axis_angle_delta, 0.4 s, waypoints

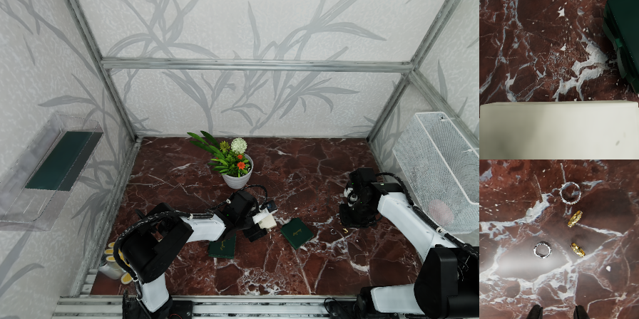R 255 -301 99, 12 -2 -99, -9 -100 1, 23. L 294 -9 48, 40 -59 -70, -90 -39 -18, 87. Camera -114 75 885, 63 -1 -77, 0 -100 1

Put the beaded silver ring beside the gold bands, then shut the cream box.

right position: 0.0 0.0 0.0; gripper: 2.4
left position: 1.4 -0.2 0.3; rotation: 0.39 0.78 -0.49 0.5; gripper: 8.5
